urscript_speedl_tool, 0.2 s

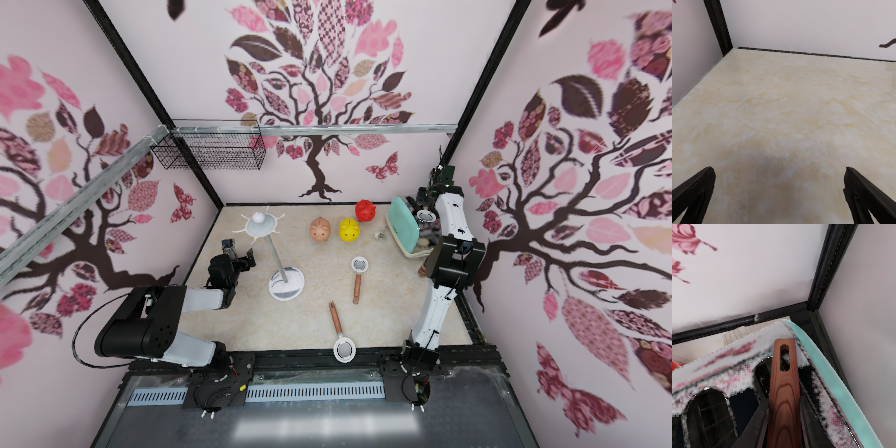R 393 590 637, 16 71 68, 97 0 -23, 22. L -405 715 435, -19 37 91, 98 2 20, 95. Camera 799, 0 77 64, 100 0 0

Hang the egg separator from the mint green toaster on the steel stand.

speedl(in_tool([0.044, -0.035, -0.120, 0.13, 0.14, -0.09]), a=5) # right
rq_move(255) # right
speedl(in_tool([0.000, 0.000, 0.000, 0.00, 0.00, 0.00]), a=5) # left
rq_move(0) # left
